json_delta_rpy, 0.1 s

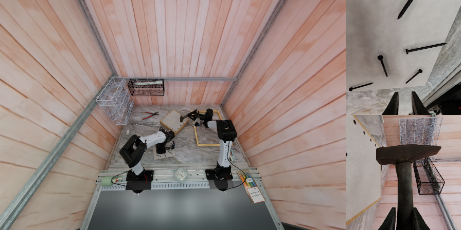R 472 -107 157, 19 98 0, 5 -1 100, 21. L 165 171 44, -12 29 -95, -98 -20 7, 17. Camera -114 66 878, 63 -2 -77, -2 -100 1

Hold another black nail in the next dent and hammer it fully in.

{"right": {"rotation": {"roll": 0.0, "pitch": 0.0, "yaw": 0.3}, "grip": 0.00}, "left": {"grip": 0.19}}
